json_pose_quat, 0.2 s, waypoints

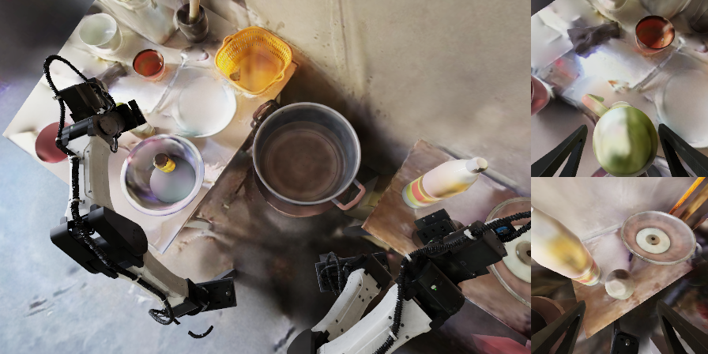R 68 -422 207, 14 -72 -68, -96 -27 9, 93. L 550 361 140, 59 13 -80, 23 -97 1, 93. Camera 131 -33 826, 23 1 -97, -16 -99 -5
{"right": {"position": [0.068, -0.422, 0.207], "rotation": [0.271, 0.743, -0.539, 0.291], "gripper": 0.093}, "left": {"position": [0.550, 0.361, 0.140], "rotation": [0.031, -0.942, -0.110, -0.315], "gripper": 0.093}}

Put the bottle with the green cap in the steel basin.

{"right": {"position": [0.067, -0.422, 0.207], "rotation": [0.271, 0.743, -0.539, 0.290], "gripper": 0.094}, "left": {"position": [0.557, 0.363, 0.140], "rotation": [0.037, -0.937, -0.109, -0.328], "gripper": 0.051}}
